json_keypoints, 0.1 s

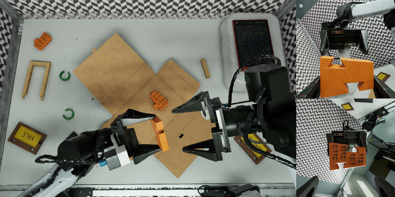R 203 -73 377, -12 93 -35, -84 -28 -46, 90. L 202 -13 338, 11 -94 32, -84 -26 -48, 76. Camera 155 7 851, 25 -1 -97, -1 -100 1
{"right": {"points": [217.6, -184.9, 419.1, 249.5, -57.9, 402.6, 157.1, -88.8, 351.8]}, "left": {"points": [188.6, 100.2, 300.2, 161.7, -25.3, 315.4, 242.3, -0.3, 361.2]}}

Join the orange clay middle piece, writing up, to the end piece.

{"right": {"points": [215.9, -185.6, 421.3, 247.3, -58.0, 407.8, 155.8, -88.9, 354.5]}, "left": {"points": [185.4, 103.7, 302.5, 165.2, -19.7, 322.5, 232.3, 2.6, 362.7]}}
